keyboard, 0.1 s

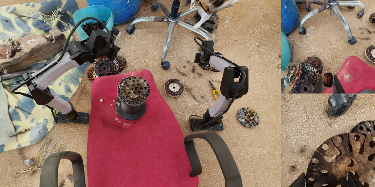R 426 936 710, 19 80 57, 97 -8 -22, 60. L -122 690 596, 47 59 66, 79 5 -61, 14. Camera 1043, 0 90 43, 100 0 0

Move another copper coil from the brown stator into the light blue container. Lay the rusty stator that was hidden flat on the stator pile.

R> d13 r1 w3 e1 x40 L> a13 f4 w24 q1 x14
